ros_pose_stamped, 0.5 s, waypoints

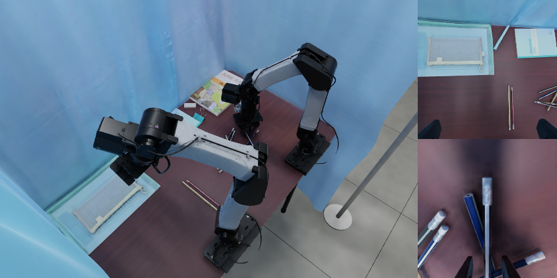R 222 -144 22, -9 7 -99, -52 -85 -1, 31. L 250 322 336, 51 -12 -85, 0 -99 14, 95. Camera -185 528 1005, 41 -44 -80, -75 -66 -1
right_pose: {position: {x: 0.2222, y: -0.1440, z: 0.0221}, orientation: {x: -0.961, y: 0.270, z: 0.051, w: 0.021}}
right_gripper: {position: 0.0311}
left_pose: {position: {x: 0.2499, y: 0.3219, z: 0.3364}, orientation: {x: 0.962, y: 0.016, z: 0.262, w: 0.067}}
left_gripper: {position: 0.0945}

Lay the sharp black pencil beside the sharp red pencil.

right_pose: {position: {x: 0.2219, y: -0.1436, z: 0.0238}, orientation: {x: -0.961, y: 0.270, z: 0.054, w: 0.018}}
right_gripper: {position: 0.0000}
left_pose: {position: {x: 0.2499, y: 0.3220, z: 0.3363}, orientation: {x: 0.963, y: 0.017, z: 0.262, w: 0.067}}
left_gripper: {position: 0.0946}
